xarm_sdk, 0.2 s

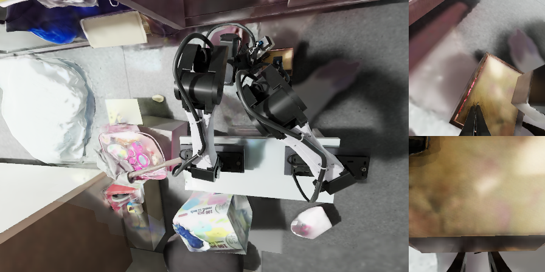R 248 -36 56, 35 -3 -94, -1 -100 3, 23. L 340 3 98, 18 -74 -65, -87 -42 24, 0. Camera 280 -3 958, -27 29 -92, -7 -96 -28
right.set_servo_cartesian([247.7, -36.0, 56.3, 178.4, -20.6, 0.2])
right.set_gripper_position(217)
left.set_servo_cartesian([339.7, 2.6, 98.0, 159.4, -46.1, -48.9])
left.set_gripper_position(0)

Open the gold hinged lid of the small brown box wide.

right.set_servo_cartesian([250.7, -33.2, 60.1, 178.9, -21.1, 0.1])
right.set_gripper_position(145)
left.set_servo_cartesian([339.6, 6.4, 90.2, 160.4, -44.5, -48.2])
